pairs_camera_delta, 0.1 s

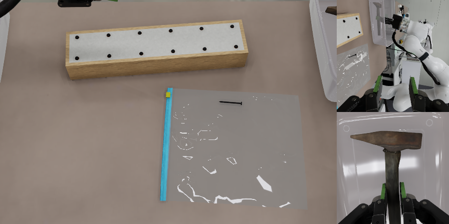R 437 -170 1023, -2 20 98, 100 2 1, 22. L -91 -217 742, 97 12 23, 26 -40 -88, 45. Camera 854, 0 -45 -89

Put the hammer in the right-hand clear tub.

R: position x=+0 y=+0 z=-1 rotation rx=+0.1 ry=+0.0 rz=-0.1 grip=+23 | L: position x=+0 y=+0 z=+0 rotation rx=+0.0 ry=-0.1 rz=+0.0
